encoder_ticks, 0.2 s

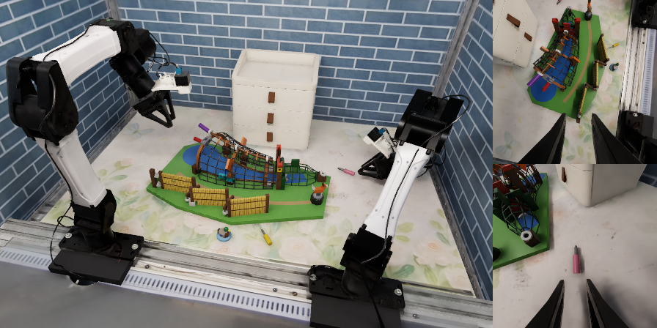R joints -24 133 92 -59 -53 -94, 416 -351 39, 25 77 -59, 91 -39 -13, 30. L joints -7 83 86 -84 29 72, 251 196 249, 7 -49 -87, -99 -16 1, 37. Camera -467 -153 704, 77 15 -62, 20 -98 0
1771,3560,3098,1375,1445,983,30,1965,2996,3028,1088,2373,2866,37

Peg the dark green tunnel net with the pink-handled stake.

1765,3582,3079,1417,1373,887,30,1965,2996,3028,1088,2373,2866,37
